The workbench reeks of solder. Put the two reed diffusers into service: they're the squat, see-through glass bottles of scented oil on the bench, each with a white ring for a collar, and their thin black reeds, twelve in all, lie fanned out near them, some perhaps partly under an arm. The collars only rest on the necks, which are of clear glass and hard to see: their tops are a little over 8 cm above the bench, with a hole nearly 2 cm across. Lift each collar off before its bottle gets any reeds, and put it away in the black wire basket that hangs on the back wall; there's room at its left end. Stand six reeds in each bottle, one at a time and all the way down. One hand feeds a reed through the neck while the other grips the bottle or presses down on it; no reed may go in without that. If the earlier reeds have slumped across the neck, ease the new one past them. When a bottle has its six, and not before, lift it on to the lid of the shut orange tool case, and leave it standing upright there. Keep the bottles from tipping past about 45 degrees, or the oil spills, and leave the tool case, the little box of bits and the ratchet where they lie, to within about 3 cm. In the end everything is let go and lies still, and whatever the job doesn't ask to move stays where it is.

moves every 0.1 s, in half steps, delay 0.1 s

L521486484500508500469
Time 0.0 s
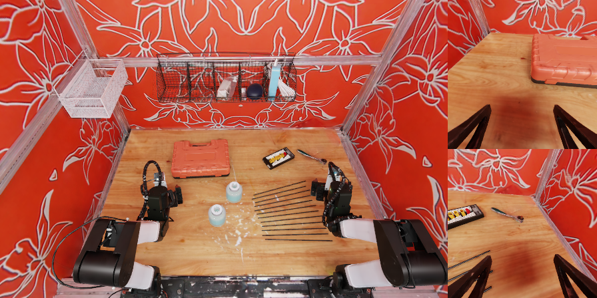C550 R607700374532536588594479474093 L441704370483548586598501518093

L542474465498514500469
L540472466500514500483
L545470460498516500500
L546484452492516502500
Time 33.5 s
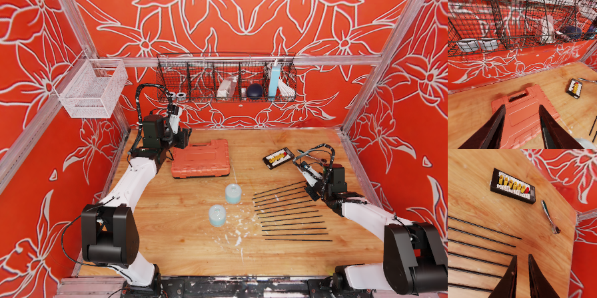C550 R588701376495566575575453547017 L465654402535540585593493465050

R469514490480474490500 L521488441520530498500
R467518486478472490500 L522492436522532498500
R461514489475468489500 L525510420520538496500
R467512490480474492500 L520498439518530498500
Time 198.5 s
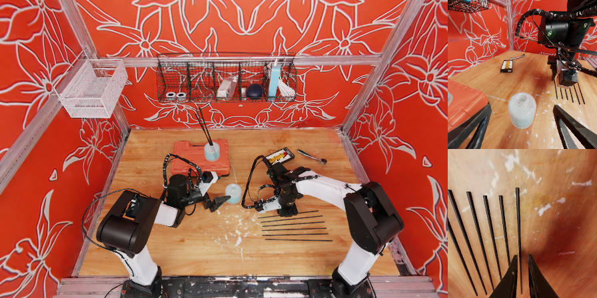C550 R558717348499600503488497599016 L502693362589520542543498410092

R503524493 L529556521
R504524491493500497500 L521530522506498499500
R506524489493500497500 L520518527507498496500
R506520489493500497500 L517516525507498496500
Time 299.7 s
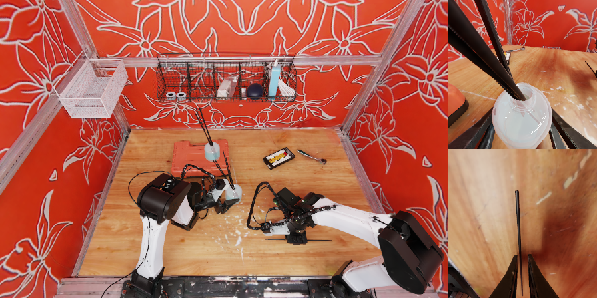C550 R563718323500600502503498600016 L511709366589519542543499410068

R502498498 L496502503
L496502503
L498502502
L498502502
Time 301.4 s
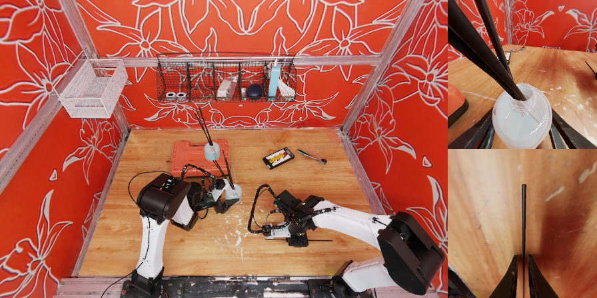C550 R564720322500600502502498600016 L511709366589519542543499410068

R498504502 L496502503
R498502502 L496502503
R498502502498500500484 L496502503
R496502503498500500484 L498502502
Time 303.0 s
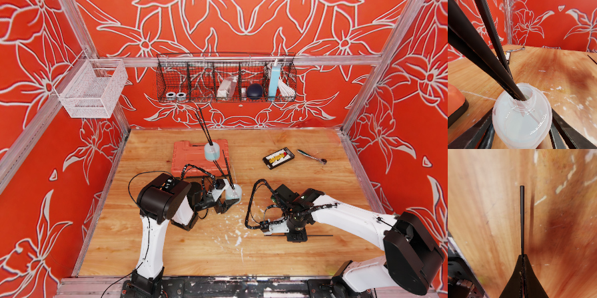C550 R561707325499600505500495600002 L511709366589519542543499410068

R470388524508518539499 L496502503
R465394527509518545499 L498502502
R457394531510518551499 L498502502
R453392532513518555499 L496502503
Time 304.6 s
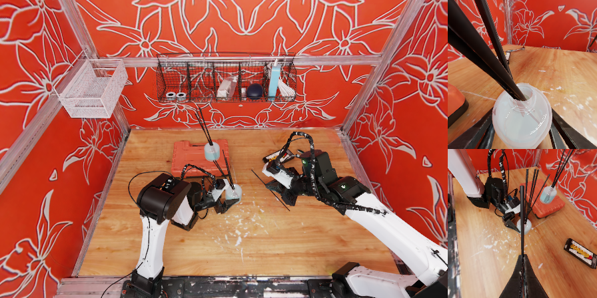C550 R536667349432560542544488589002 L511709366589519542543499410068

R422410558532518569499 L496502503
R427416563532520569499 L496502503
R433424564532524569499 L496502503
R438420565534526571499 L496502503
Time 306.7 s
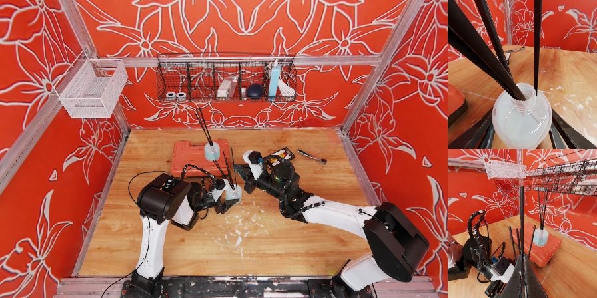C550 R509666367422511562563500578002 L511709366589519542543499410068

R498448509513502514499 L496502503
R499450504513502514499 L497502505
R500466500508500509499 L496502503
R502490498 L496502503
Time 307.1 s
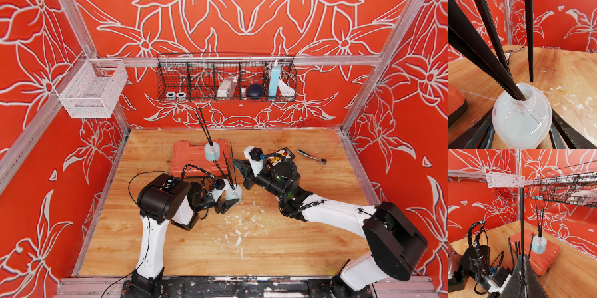C550 R508658369423500564564499577002 L511709366589519542543499410068

R502512498 L496502503
R501520496493498495499 L496502503
R501520496493498495499 L497502505
R501520496495498495499 L497502505
R501520496495500495499 L497502505
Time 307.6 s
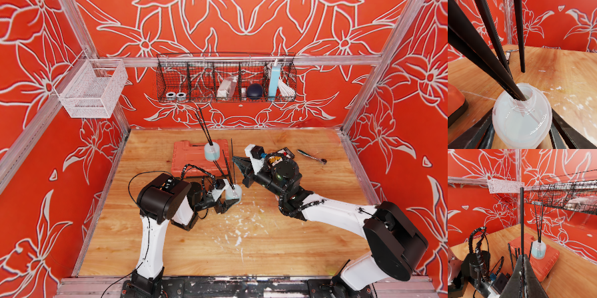C550 R508657369423499564564499577002 L511709366589519542543499410068

R502516498495500495499 L496502503
R502514498 L497502505
R501510496 L497502505
R502504498 L496502503
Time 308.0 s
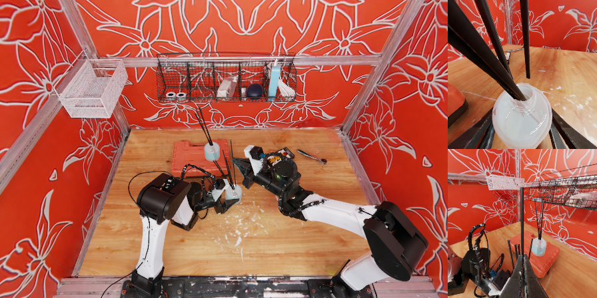C550 R508659369423502564564500577002 L511709366589519542543499410068

R502500498 L496502503
R502496498 L497502505
R502496498 L497502505
L497502505
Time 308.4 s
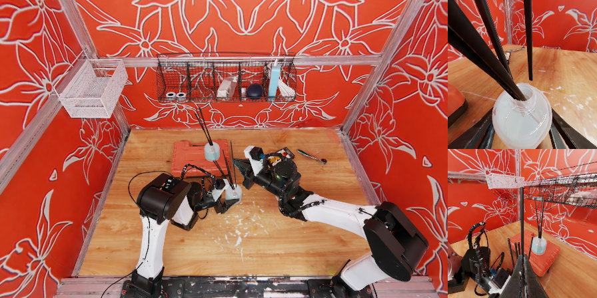C550 R508659369423503564564500577002 L511709366589519542543499410068

L497502505
L497502505
L497502505
R495500505 L497502505
R491504508 L497502505
R488504513 L497502505
R486506513 L497502505
R486510513 L497502505
R486510513 L497502505
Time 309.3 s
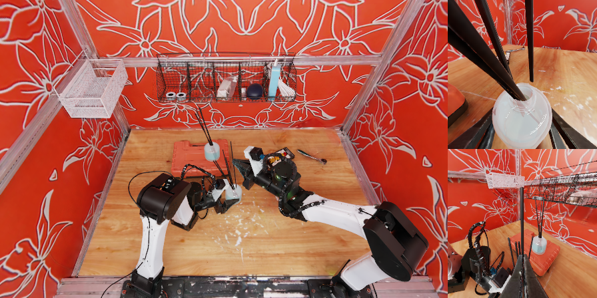C550 R508660369423504564564500577002 L511709366589519542543499410068

R490510512 L497502505
R492512512 L497502505
R494516509 L497502505
R495520507 L497502505
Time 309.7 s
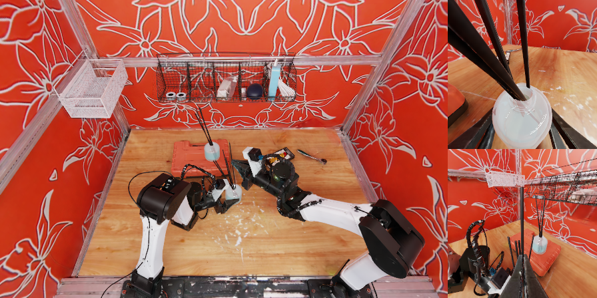C550 R507662369423503564564500577002 L511709366589519542543499410068

R497528507 L497502505
R497528507 L497502505
R497522507 L497502505
R495516507 L497502505
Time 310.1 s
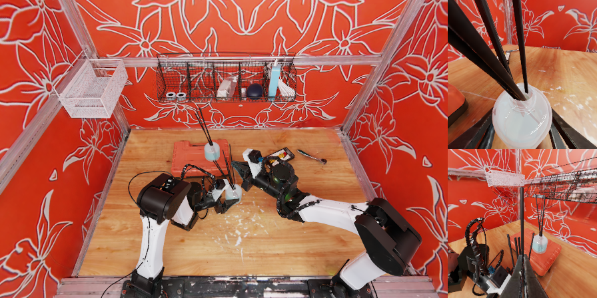C550 R507664369423503564564500577002 L511709366589519542543499410068

R497512507 L497502505
R495512507 L497502505
R495514507 L497502505
R497516507 L497502505
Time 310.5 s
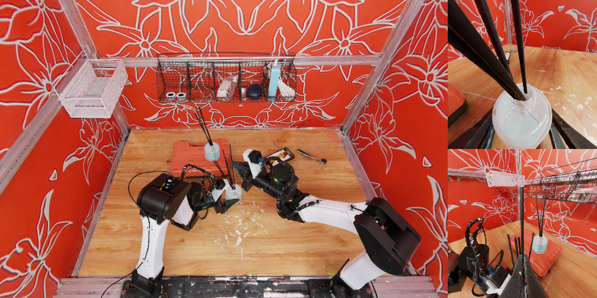C550 R507664369423502564564500577002 L511709366589519542543499410068

R497514507 L497502505
R499506504 L497502505
L497502505
L497502505
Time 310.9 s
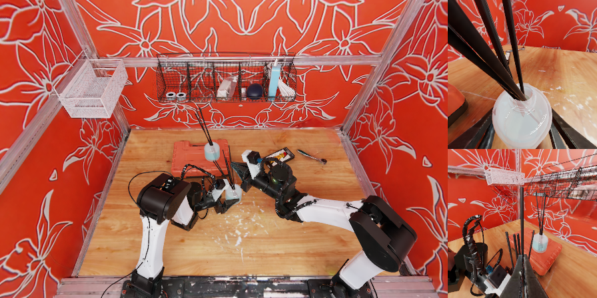C550 R507666370423503564564500577002 L511709366589519542543499410068

L497502505
L497502505
L497502505
R502502502 L497502505
R503502504 L497502505
R502508502 L497502505
R502514500 L497502505
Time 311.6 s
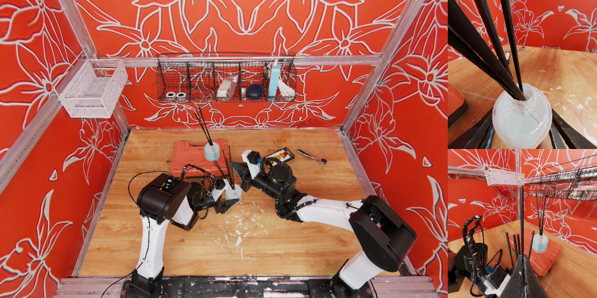C550 R506666370423502564564500577002 L511709366589519542543499410068

R502516500 L497502505
R502518498 L497502505
R502518498 L497502505
R504518497 L497502505
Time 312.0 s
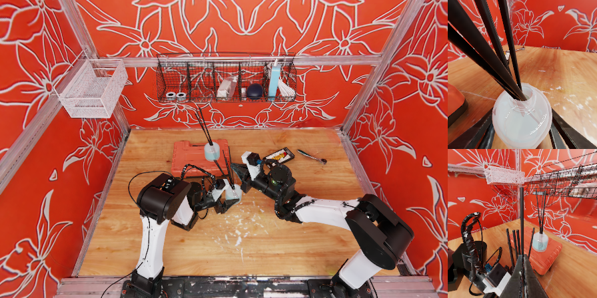C550 R507668370423503564564500577002 L511709366589519542543499410068

R504518497 L497502505
R502514498 L497502505
R502514498 L497502505
R502514498 L497502505
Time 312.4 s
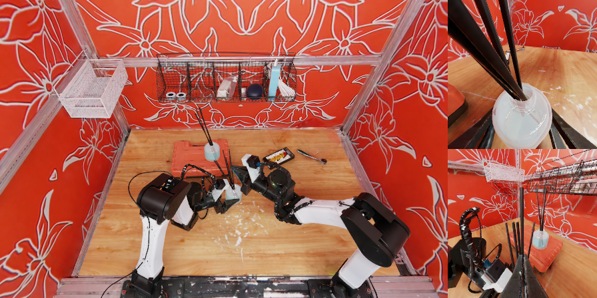C550 R507671370423503564564500577002 L511709366589519542543499410068

R502516498 L497502505
R502516498 L497502505
R502518498 L497502505
R504516497 L497502505
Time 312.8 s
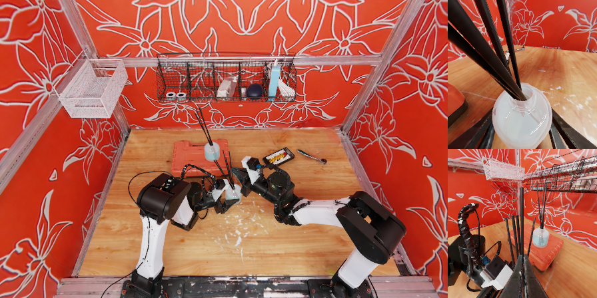C550 R507674370423503564564500577002 L511709366589519542543499410068

R503518495 L497502505
R501516496 L497502505
R501512496 L497502505
R502512498 L497502505
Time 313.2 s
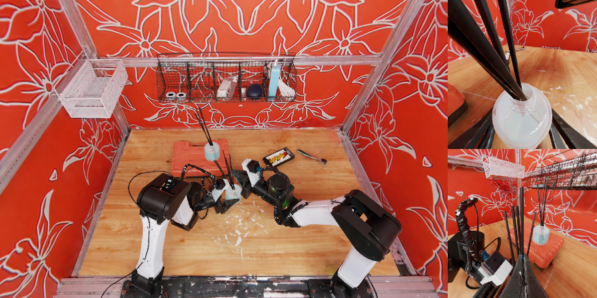C550 R507677369423503564564499577002 L511709366589519542543499410068

R504514497 L497502505
R502516498 L497502505
R502520498 L497502505
R502514498 L497502505
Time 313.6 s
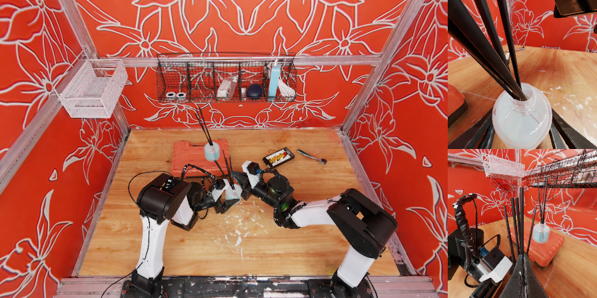C550 R507679369423503564564499577002 L511709366589519542543499410068

R502506498 L497502505
L497502505
L497502505
L497502505
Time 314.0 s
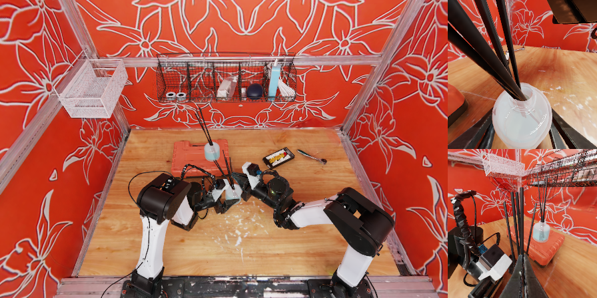C550 R508680369423503564564499577002 L511709366589519542543499410068

L497502505
R502504500 L497502505
L497502505
L497502505
L497502505
R500502498500498500515 L497502505
R500502498500498500515 L497502505
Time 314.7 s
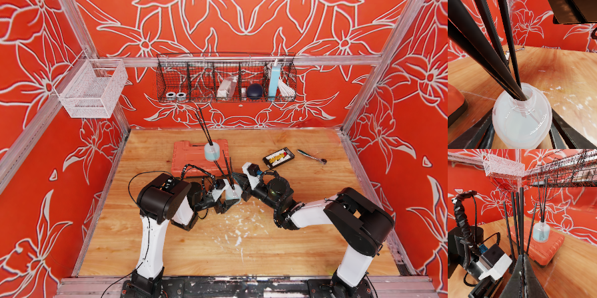C550 R508680369423502564564499577004 L511709366589519542543499410068

R500500498500498500511 L497502505
L497502505
L497502505
L497502505
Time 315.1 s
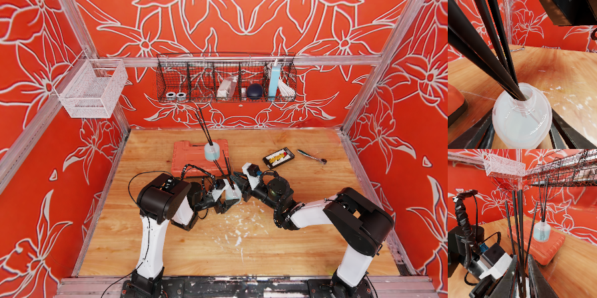C550 R508681369423502563563499577016 L511709366589519542543499410068

R522496486 L497502505
R541494469 L497502505
R562486453 L497502505
R567460448507500505500 L497502505
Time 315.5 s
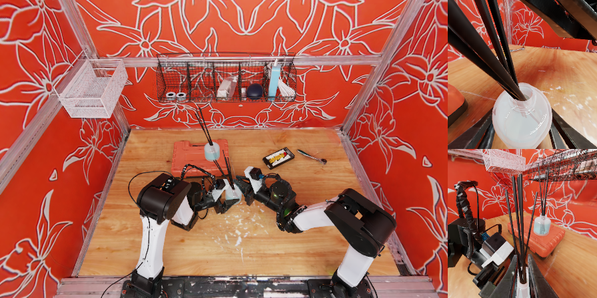C550 R513685364423507563563500577016 L511709366589519542543499410068

R557452456509500506500 L497502505
R556456454507500507500 L496488503
R558466452505500505500 L498474502
R554474455 L498468500
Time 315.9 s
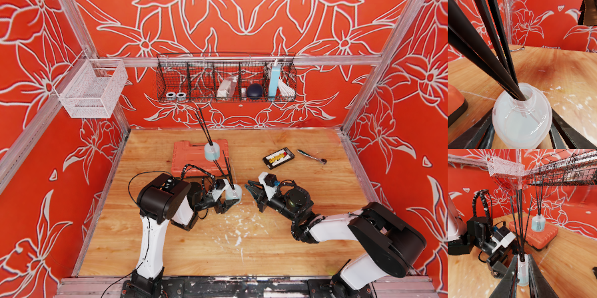C550 R522680358423503564564500577016 L511709365589520541543498410068

R533482473 L498444502
R512494489 L501420504506496499490
R502506498 L503404505509496496490
R502506498 L504390511517498493490
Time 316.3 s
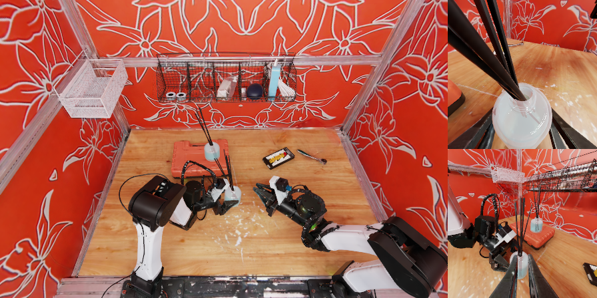C550 R527676353423500564564499577016 L510708363588527539543491410068

R502504500 L508380521526498489490
R502504500 L507386527530498486490
L510384529534498485490
R502496500 L510382531536498485490
